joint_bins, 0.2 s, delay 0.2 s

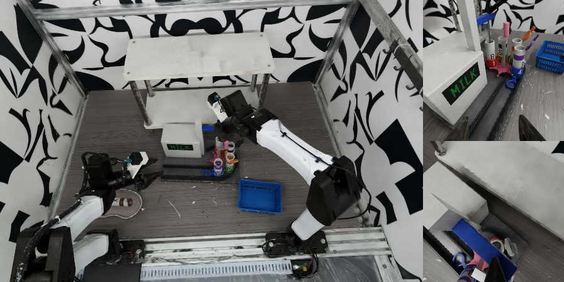R joints 32 91 78 -39 -1 -2, 360 -72 209, 51 35 -79, 57 -82 1, 0. L joints -2 64 16 19 59 29, 249 154 145, 43 -86 -26, -90 -43 -5, 53. Camera -144 -34 933, 53 -1 -85, -5 -100 -2

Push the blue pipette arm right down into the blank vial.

128 129 125 130 128 129 0 128 128 128 128 128 128 143
